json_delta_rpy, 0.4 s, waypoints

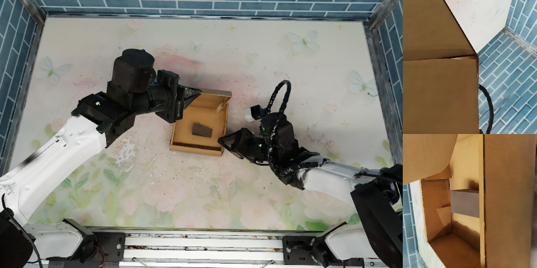R 279 -48 59, 34 78 -53, -8 -54 -84, 0. L 338 25 227, 41 -75 -52, 72 -8 69, 2. Camera 0 9 839, 36 0 -93, 2 -100 0

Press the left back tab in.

{"right": {"position": {"x": -0.5, "y": 0.5, "z": 0.2}, "rotation": {"roll": -0.2, "pitch": -0.2, "yaw": 0.3}}, "left": {"position": {"x": 13.8, "y": 1.6, "z": 3.8}, "rotation": {"roll": 0.9, "pitch": 13.1, "yaw": -0.3}, "grip": 0.00}}
